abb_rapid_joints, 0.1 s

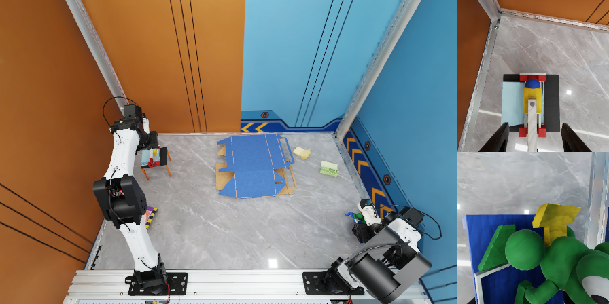R joints -56 71 35 -37 -18 -59, 173 -469 36, 40 -4 -91, 8 -99 8, 61. L joints 11 114 115 -60 1 1, 486 398 203, 49 8 -87, 16 -99 0, 55. Camera -135 49 875, 65 1 -76, 0 -100 -1
T_ROB_R: MoveAbsJ [-55.9,71.0,34.7,-36.9,-18.0,-58.9], vmax, fine, tool0;
T_ROB_R: g_MoveTo 61.0;
T_ROB_L: MoveAbsJ [10.5,114.0,114.7,-60.4,0.7,0.9], vmax, fine, tool0;
T_ROB_L: g_MoveTo 55.2;

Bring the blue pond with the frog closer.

T_ROB_R: MoveAbsJ [-53.6,67.1,32.0,-33.9,-15.8,-56.8], vmax, fine, tool0;
T_ROB_R: g_MoveTo 55.9;
T_ROB_L: g_MoveTo 55.7;
